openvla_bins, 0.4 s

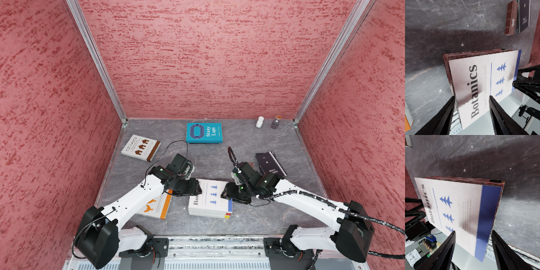R 112 273 822, -50 48 72, 86 35 37, 58. L -36 252 831, 50 49 71, 86 -19 -47, 57. Camera 925, 1 -63 -77

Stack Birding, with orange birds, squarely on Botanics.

151 136 128 121 144 120 159 107 131 126 122 113 134 156
